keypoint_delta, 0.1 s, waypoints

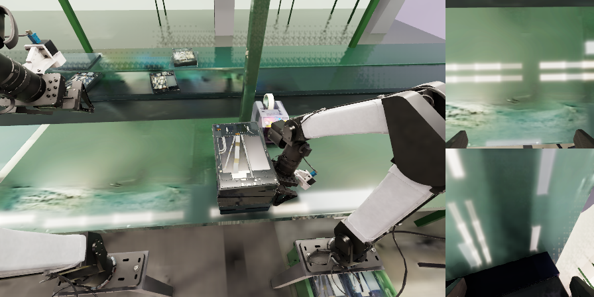R 165 542 288, -28 91 -30, 8 -30 -95, 94. L -360 263 352, -1 88 48, 100 -1 5, 95. Camera 580, 1 75 66, 100 -1 0

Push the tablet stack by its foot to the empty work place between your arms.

R506499536507495538507523522 L500500500505500500496500500
